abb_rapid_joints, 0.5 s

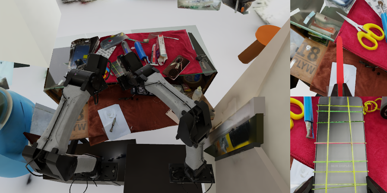R joints 40 109 103 -46 4 3, 395 84 223, 51 35 -78, 57 -82 1, 74. L joints -13 79 86 -72 -25 -43, 311 230 275, 48 33 -81, 57 -82 0, 8. Camera -105 -11 879, 52 1 -85, 2 -100 0
T_ROB_R: MoveAbsJ [39.8,108.6,103.0,-46.1,3.7,3.2], vmax, fine, tool0;
T_ROB_R: g_MoveTo 73.7;
T_ROB_L: MoveAbsJ [-13.3,78.8,86.3,-72.2,-25.4,-42.5], vmax, fine, tool0;
T_ROB_L: g_MoveTo 8.1;

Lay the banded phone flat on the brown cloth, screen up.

T_ROB_R: MoveAbsJ [39.9,111.3,121.6,-63.6,3.4,3.4], vmax, fine, tool0;
T_ROB_R: g_MoveTo 60.3;
T_ROB_L: g_MoveTo 0.0;
